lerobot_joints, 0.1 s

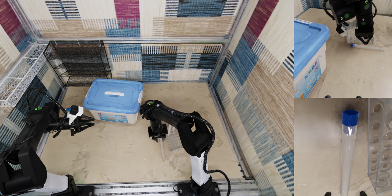R joints 35 112 83 -76 2 33, 246 -134 63, -20 -19 -96, 8 -98 18, 30. L joints 14 82 64 -73 72 92, 268 206 236, 22 -93 -31, -97 -23 1, 25. Camera -122 -53 886, 63 -2 -77, -3 -100 0
{"right_j1.pos": 35.5, "right_j2.pos": 112.5, "right_j3.pos": 83.0, "right_j4.pos": -75.7, "right_j5.pos": 2.4, "right_j6.pos": 32.7, "right_grip.pos": 31, "left_j1.pos": 14.4, "left_j2.pos": 82.3, "left_j3.pos": 64.2, "left_j4.pos": -72.9, "left_j5.pos": 72.0, "left_j6.pos": 92.1, "left_grip.pos": 26}

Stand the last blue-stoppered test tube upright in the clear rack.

{"right_j1.pos": 35.3, "right_j2.pos": 112.5, "right_j3.pos": 81.0, "right_j4.pos": -73.9, "right_j5.pos": 2.3, "right_j6.pos": 32.9, "right_grip.pos": 31, "left_j1.pos": 14.4, "left_j2.pos": 82.3, "left_j3.pos": 64.2, "left_j4.pos": -72.9, "left_j5.pos": 72.0, "left_j6.pos": 92.1, "left_grip.pos": 27}
